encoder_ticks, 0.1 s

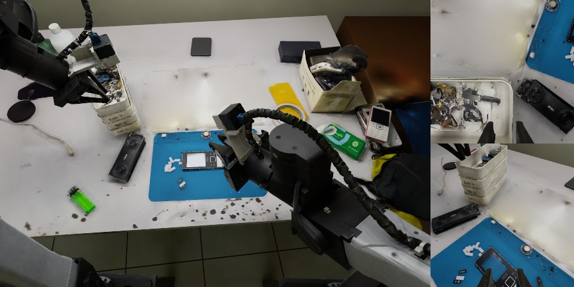R joints 36 66 24 19 -11 -4, 272 2 146, 63 68 -38, 73 -68 -1, 22. L joints 16 107 94 -70 28 79, 383 256 154, 23 -42 -88, -91 -42 -3, 21. Camera 52 -3 549, 48 2 -88, 2 -100 -1
2452,2800,2321,2266,1925,2003,22,2228,3262,3117,1248,2365,2952,21

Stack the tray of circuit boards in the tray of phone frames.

2452,2800,2321,2266,1925,2003,22,2272,3230,3157,1149,2375,3009,21
